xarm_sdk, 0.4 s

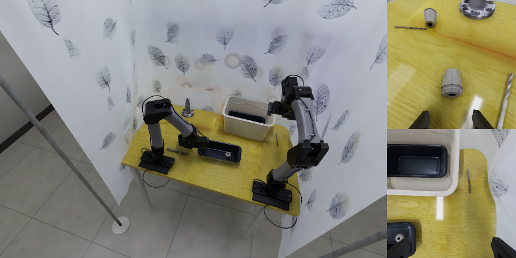R 269 -272 309, 45 0 -89, 2 -100 1, 92. L 193 224 45, 68 41 -60, 49 -87 -4, 50. Camera -570 -74 998, 65 21 -73, 31 -95 0
right.set_servo_cartesian([268.9, -271.6, 309.3, 179.6, -26.9, 1.3])
right.set_gripper_position(850)
left.set_servo_cartesian([192.7, 224.3, 45.4, -176.5, -52.7, 26.9])
left.set_gripper_position(458)

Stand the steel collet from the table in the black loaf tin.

right.set_servo_cartesian([268.8, -271.7, 309.5, 179.5, -26.9, 1.3])
left.set_servo_cartesian([198.6, 227.2, 55.9, -180.0, -58.0, 30.0])
left.set_gripper_position(457)
